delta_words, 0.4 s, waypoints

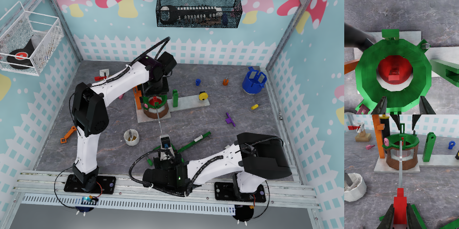R -25 723 338, -20 27 94, 98 -1 21, 14. L -62 696 582, -1 94 35, 98 -5 18, 38. Camera 845, 1 83 56, 100 -1 0

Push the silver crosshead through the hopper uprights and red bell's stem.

R close 14 L left 10 down 7 near 1 ccw 1 tipleft 3 open 1
